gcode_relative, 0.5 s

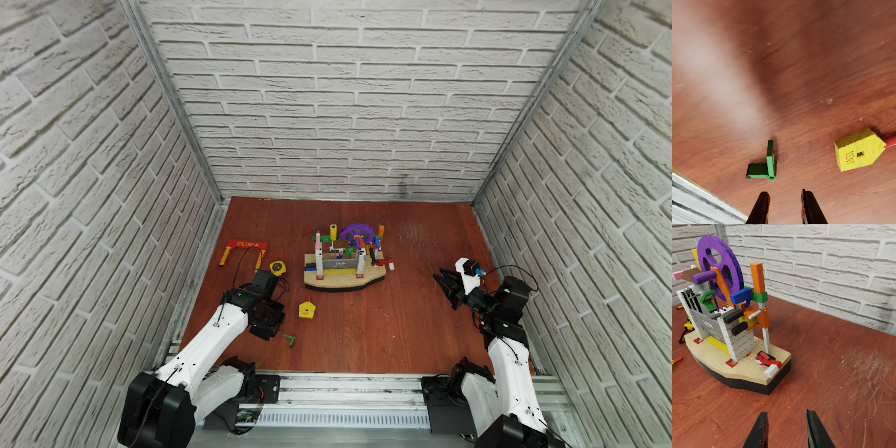R 266 -257 209, 75 63 -22, 64 -77 0, 25. L 158 219 73, 8 -23 -97, 91 -38 17, 21. Camera -107 56 915, 62 -1 -79, 1 -100 2

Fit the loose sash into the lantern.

T1 G91 G1 X0.0 Y0.0 Z0.0 A0.0 B0.0 C0.0 S25.2
T2 G91 G1 X0.1 Y0.7 Z-0.3 A0.1 B-0.1 C0.3 S20.4
